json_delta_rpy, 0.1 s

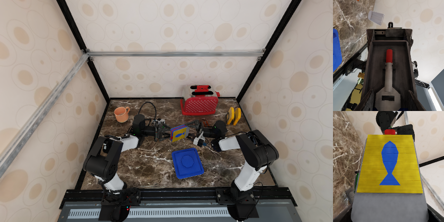R 309 -52 190, 12 99 4, 34 -8 94, 76. L 283 37 209, -7 -100 -3, 34 -6 94, 46. Camera -121 66 879, 64 -1 -77, -1 -100 0

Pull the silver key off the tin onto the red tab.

{"right": {"position": {"x": 1.9, "y": -0.3, "z": -0.1}, "rotation": {"roll": 0.0, "pitch": 0.3, "yaw": -0.6}, "grip": 0.70}, "left": {"position": {"x": 0.0, "y": -2.8, "z": -0.1}}}
